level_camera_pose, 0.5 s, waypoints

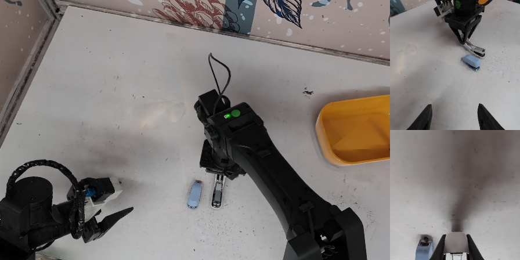R 67 724 174, -1 100 -9, 98 -1 -19, 25. L -151 634 92, 72 56 40, 48 1 -88, 58. Camera 760, 0 93 36, 100 0 0
R517681293499600491598499481025 L462659273572556540548501412058

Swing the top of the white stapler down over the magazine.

R517679292503599509598499480015 L462658273573556540548501412057
